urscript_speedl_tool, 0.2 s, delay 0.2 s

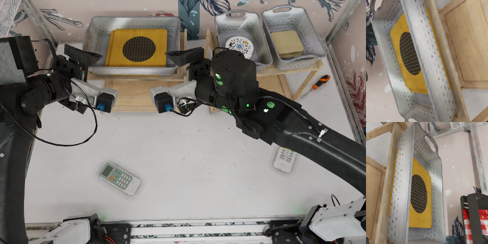R -28 480 358, -74 30 61, -1 -90 44, 92. L -213 488 360, 41 60 69, -30 80 -52, 93. Camera 808, 0 90 44, 100 0 0

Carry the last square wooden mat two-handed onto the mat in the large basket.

speedl(in_tool([0.002, 0.002, -0.005, 0.00, 0.00, 0.00]), a=5) # right
rq_move(0) # right
speedl(in_tool([0.011, 0.010, -0.024, 0.10, 0.01, 0.00]), a=5) # left
rq_move(0) # left
